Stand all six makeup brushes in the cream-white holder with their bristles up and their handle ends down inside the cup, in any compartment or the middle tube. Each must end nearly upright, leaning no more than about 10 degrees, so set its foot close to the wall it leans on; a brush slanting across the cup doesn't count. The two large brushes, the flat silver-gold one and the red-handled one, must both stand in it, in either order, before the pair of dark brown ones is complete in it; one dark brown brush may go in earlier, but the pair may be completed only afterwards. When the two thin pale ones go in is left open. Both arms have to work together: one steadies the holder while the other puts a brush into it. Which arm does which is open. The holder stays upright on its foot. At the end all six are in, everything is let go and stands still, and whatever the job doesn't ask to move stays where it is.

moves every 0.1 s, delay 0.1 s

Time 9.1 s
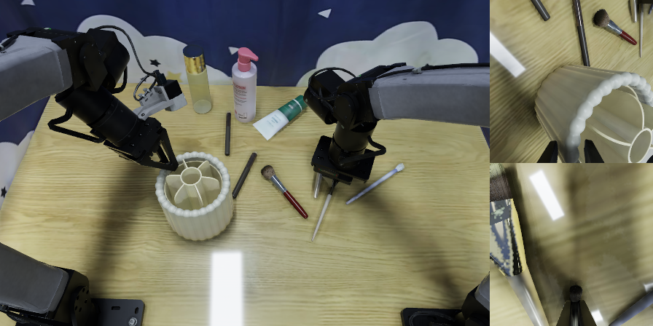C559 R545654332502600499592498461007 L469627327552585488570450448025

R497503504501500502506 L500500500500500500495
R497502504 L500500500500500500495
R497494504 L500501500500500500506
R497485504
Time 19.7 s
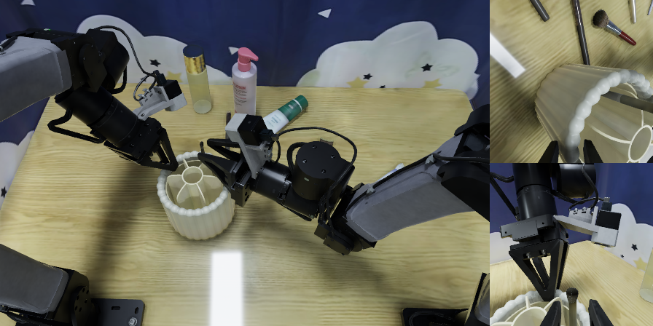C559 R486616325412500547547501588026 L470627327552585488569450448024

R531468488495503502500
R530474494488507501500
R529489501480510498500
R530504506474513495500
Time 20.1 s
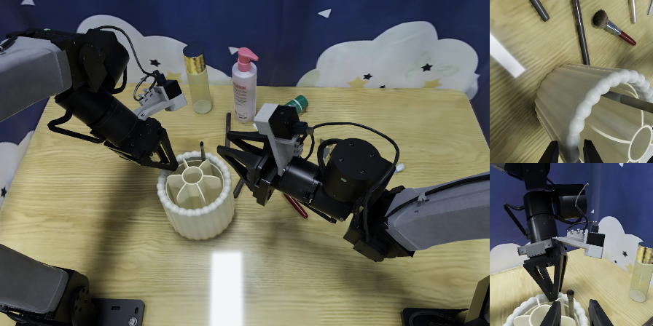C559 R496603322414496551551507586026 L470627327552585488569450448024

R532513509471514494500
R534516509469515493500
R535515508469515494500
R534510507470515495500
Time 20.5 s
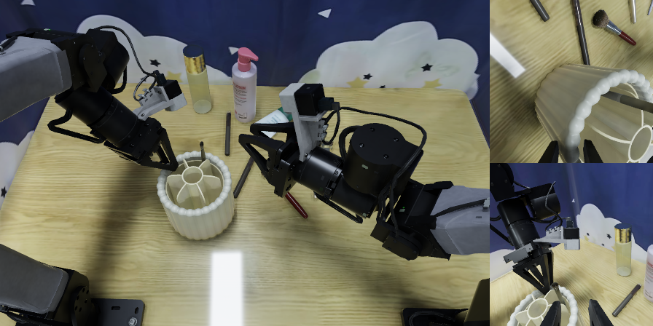C559 R504603324421510560560523576026 L470627327552585488569450448024

R533505507471515496500
R533502506472515497500
R534503505472515497500
R535505503471515496500
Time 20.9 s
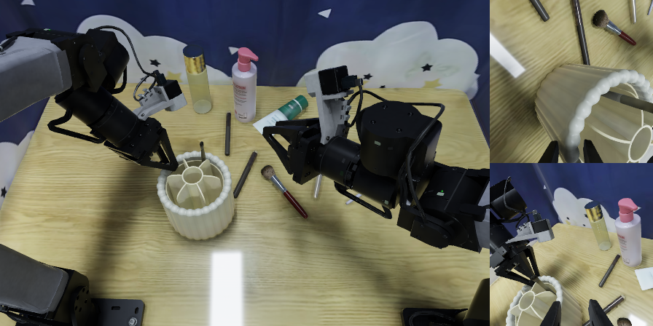C559 R514603328431530566572541557026 L470627327552585488569450448024

R536506501472515497500
R537506499472515497500
R537507497472514497500
R536506496472514498500
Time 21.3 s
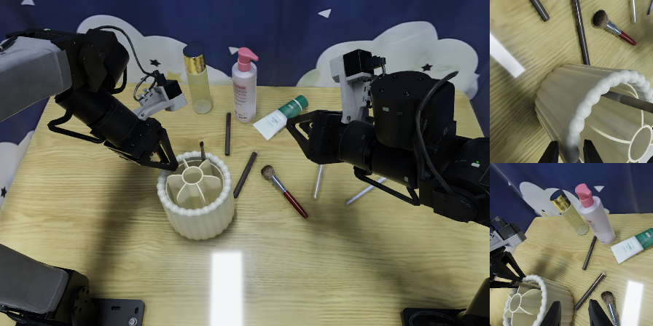C559 R522604332441546567579549536026 L470627327552585488569450448024

R535506494473513499500
R533508492472512499500
R532511490472511499500
R531513490471510499500
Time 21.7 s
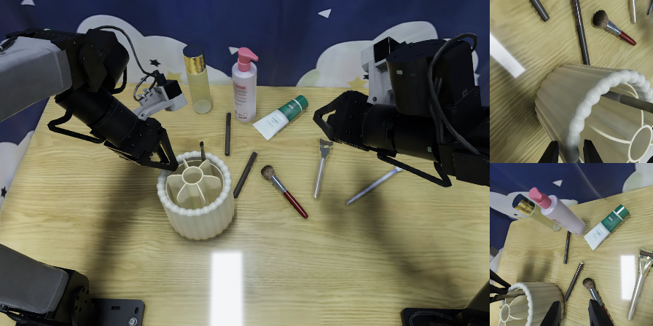C559 R533605335453561564583554510026 L470627327552585488569450448024

R530517488470510499500
R530518487470510499500
R529518486470510499500
R529517486471511500500
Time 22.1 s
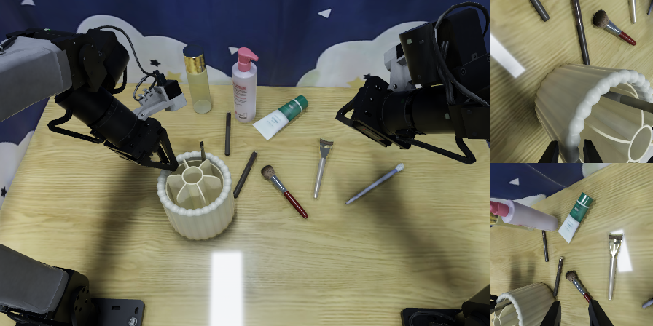C559 R545610338463577552583552482026 L470627327552585488569450448024

R528517485471511500500
R528517484471511501500
R527517484471511501500
R527517484471511501500
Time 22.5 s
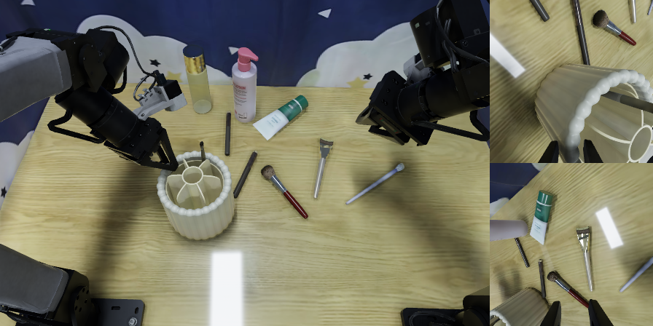C559 R553616340469587539580546461026 L470627327552585488569450448024

R526518483471511501500
R526518482470511501500
R526518481470512502500
R526517481470512502500
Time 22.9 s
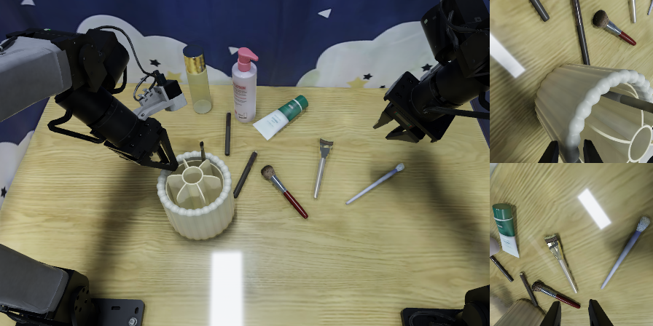C559 R564623342474594523573534441026 L470627327552585488569450448024

R526516480469512502500
R525514480470512502500
R515507479476509502500
R511506477477508502500
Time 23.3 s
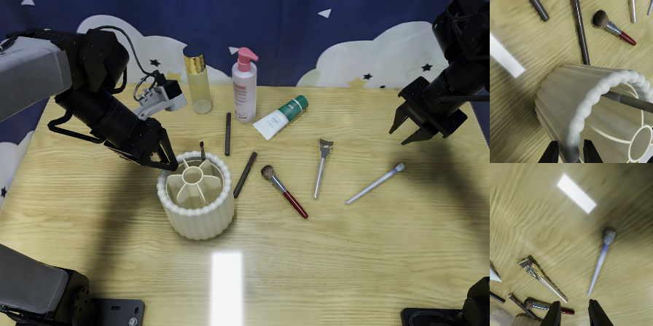C559 R574631345476597505564520425026 L470627327552585488569450448024

R508503477478507502500
R508504479478507503500
R507502477480506503500
R501500475484504503500
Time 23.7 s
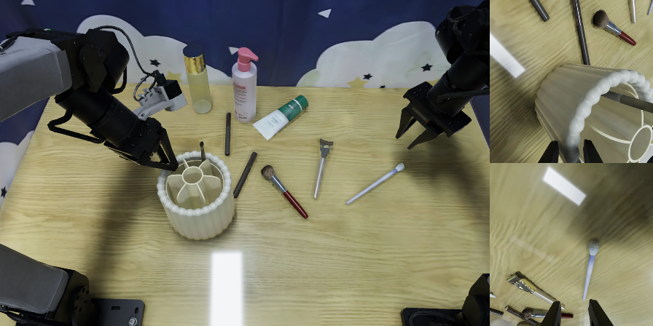C559 R579636345476597495558510419026 L470627327552584488569450448024

R495499475487502503500
R493499476489502503500
R493502476489502503500
R492505476489501503500
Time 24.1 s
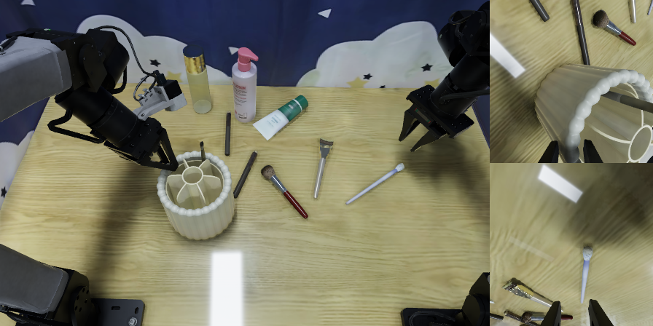C559 R580637345476597492557507418026 L470627327552584488569450448024

R492507477489501503500
R492505479490501503500
R492503479490501503500
R492501479491501503500
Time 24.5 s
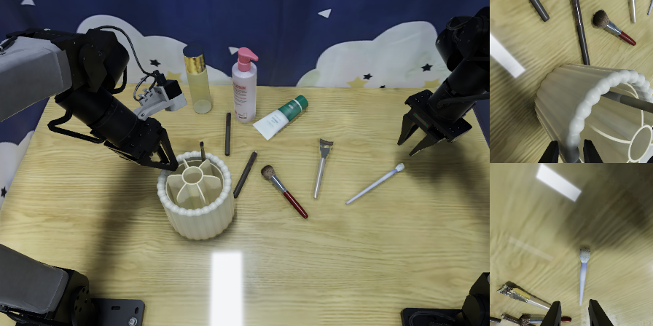C559 R580639344476597491556507417026 L470627327552584488569450448024

R492500479491501503500
R493499479490501502500
R493498480490500502500
R493497480491500502500
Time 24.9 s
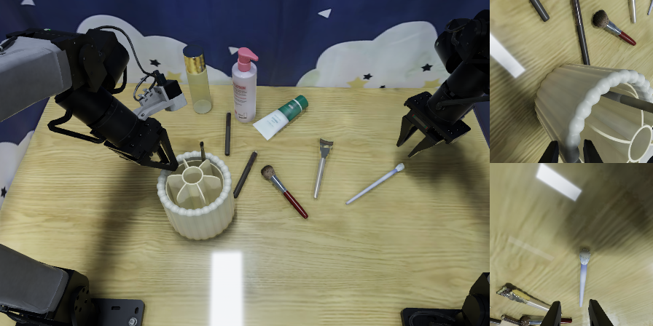C559 R580640344475597491555507417026 L470627327552584488569450448024

R494497481491500502500
R496498483492500501500
R499499486494500501500
R500499490496500500500
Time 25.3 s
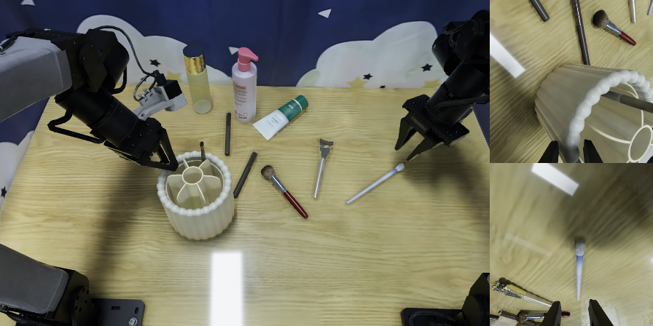C559 R578639341474596487555504417026 L470627327552584488569450448024

R500500494
R501499498
hold
hold
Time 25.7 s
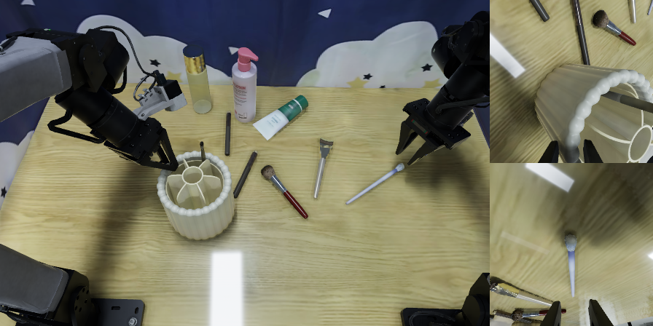C559 R578639338473595483555501417026 L470627327552584488569450448024

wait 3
R497512510505499500500
R495522518508499500500
R495523520509499500500
R495525518508500500500
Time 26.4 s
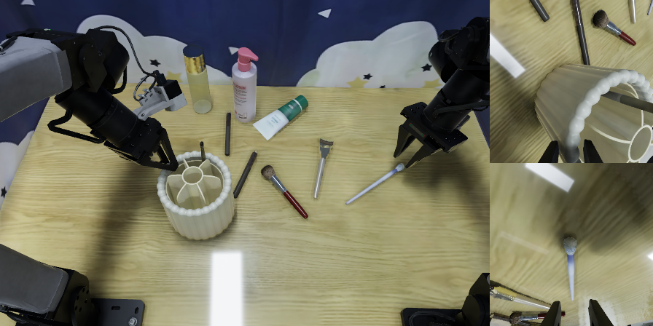C559 R577643339474595484556502417026 L470627327552584488569450448024

R495525513506500500500
R495525509505501500500
R496522508504500500500
R497518508504501500500
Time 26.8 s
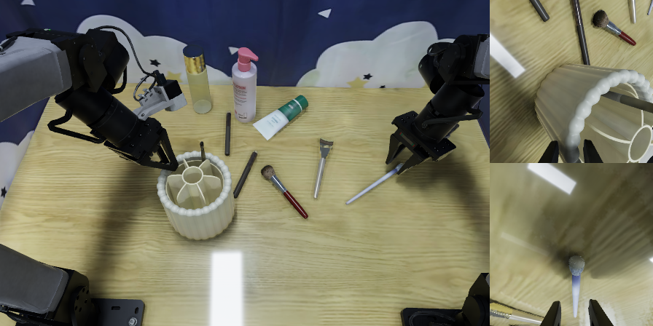C559 R576650338474595485556502417026 L470627327552584488569450448024

R497515508503501500500
R497513508
R498511505501500500500
R499510503
